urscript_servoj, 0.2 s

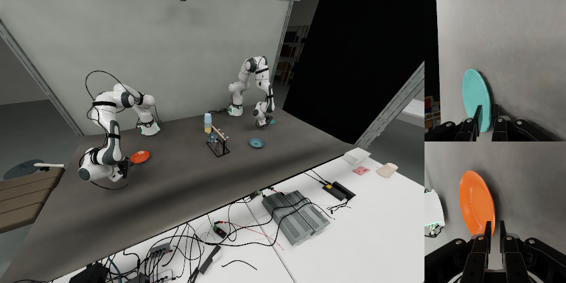R joints -21 52 -3 -79 8 81 -84, 459 -680 49, -68 39 -62, 53 -32 -78, 13. L joints 3 24 6 -145 75 127 -76, 329 751 20, -21 77 -60, 15 -58 -80, 19. Camera 1357 -377 828, -73 30 -62, 39 92 0
servoj([-0.3720, 0.9147, -0.0479, -1.3854, 0.1397, 1.4077, -1.4744]) # right
rq_move(218) # right
servoj([0.0569, 0.4221, 0.1016, -2.5353, 1.3058, 2.2223, -1.3286]) # left
rq_move(200) # left

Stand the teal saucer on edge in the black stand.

servoj([-0.3716, 0.9144, -0.0483, -1.3857, 0.1393, 1.4053, -1.4743]) # right
servoj([0.0592, 0.4209, 0.1096, -2.5394, 1.3161, 2.2280, -1.3314]) # left
rq_move(199) # left
